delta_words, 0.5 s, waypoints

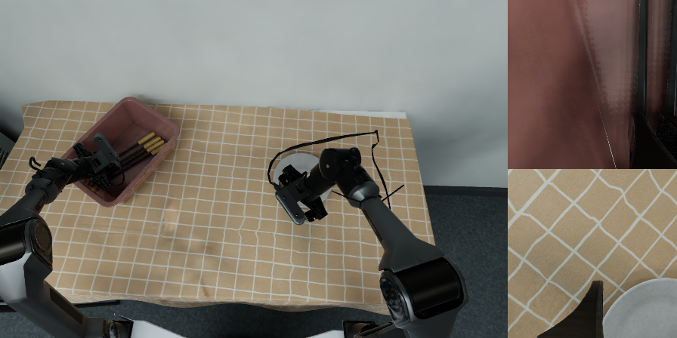R 97 760 246, -31 95 -5, -57 -14 81, 79. L -438 849 399, 6 84 54, 58 41 -71, 14. Camera 874, 0 91 41, 100 0 0

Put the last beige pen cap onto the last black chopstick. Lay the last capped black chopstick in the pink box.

R right 0 tipaway 0 open 1 L left 4 up 91 near 3 tipnear 1 ccw 3 tipright 1 close 1
